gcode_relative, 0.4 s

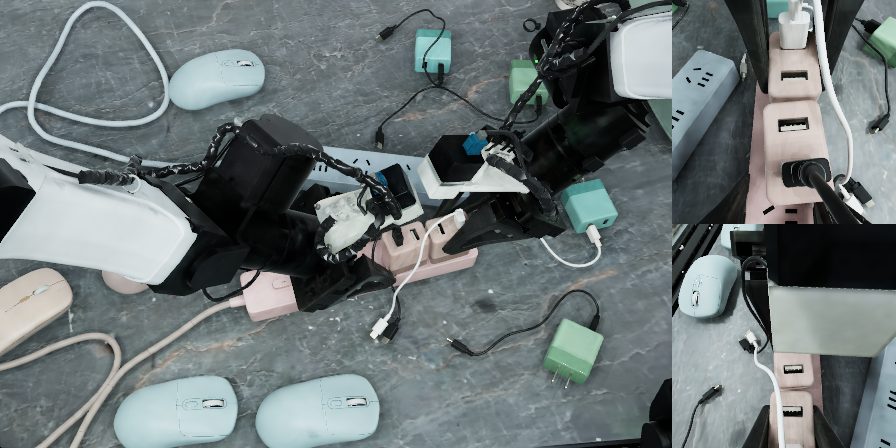R 240 -151 71, -17 70 -70, 98 21 -2, 25. L 235 -81 31, 12 -74 -66, -99 -16 1, 44. Camera -119 -12 724, 50 -4 -87, -9 -100 0

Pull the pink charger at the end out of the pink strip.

T1 G91 G1 X0.0 Y0.1 Z-0.5 A-0.2 B0.2 C0.0 S0.0
T2 G91 G1 X0.0 Y-0.6 Z0.0 A0.2 B-0.1 C0.1 S0.0
